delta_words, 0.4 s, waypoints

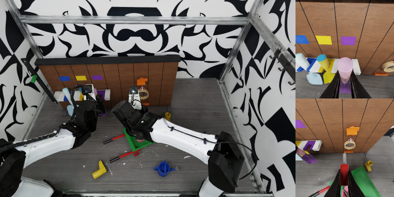R -43 632 465, -4 51 86, 100 0 4, 16. L -234 651 536, -8 20 98, 100 -3 9, 23. Camera 870, 1 78 63, 100 -2 0

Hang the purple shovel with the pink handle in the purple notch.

R right 0 close 14 L right 3 down 6 away 16 cw 1 tipleft 1 close 11
